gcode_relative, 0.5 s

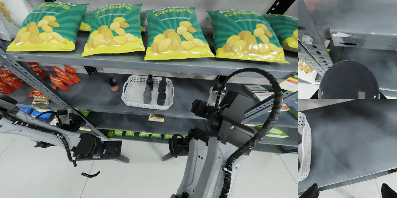R 158 -288 163, 74 -22 -63, -33 -94 -6, 81. L 202 460 -44, 85 2 -53, 1 -100 -3, 56. Camera -85 -2 561, 59 -4 -81, -4 -100 2

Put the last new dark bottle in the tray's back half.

T1 G91 G1 X0.0 Y0.0 Z0.0 A0.0 B0.0 C0.0 S81.4
T2 G91 G1 X36.5 Y-22.0 Z128.1 A5.1 B-7.3 C-1.0 S15.1
